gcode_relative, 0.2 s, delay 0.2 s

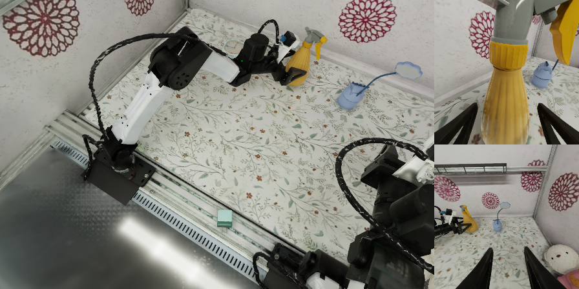R 265 -304 271, 99 0 -16, 0 -100 1, 47. L 579 -12 88, 68 -72 -14, -73 -69 3, 93. Camera -84 -85 694, 38 22 -90, 51 -86 0

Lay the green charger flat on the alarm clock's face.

T1 G91 G1 X0.0 Y-0.8 Z-1.1 A-0.2 B0.1 C-0.2 S47.6
T2 G91 G1 X-42.4 Y7.5 Z1.7 A3.9 B0.8 C-5.4 S66.9
